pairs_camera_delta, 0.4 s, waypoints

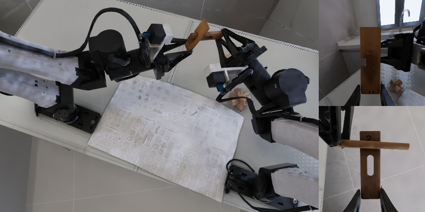R 154 -166 566, -59 -80 10, 28 -33 -90, 27. L 63 -144 576, 95 -28 9, 30 92 -25, 27. Camera 715, 0 -38 -93

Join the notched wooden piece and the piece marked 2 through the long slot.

R: position x=+5 y=+4 z=+5 rotation rx=-1.7 ry=-1.7 rz=+2.6 grip=-27 | L: position x=-1 y=+1 z=+0 rotation rx=-0.3 ry=-0.2 rz=-0.1 grip=-27
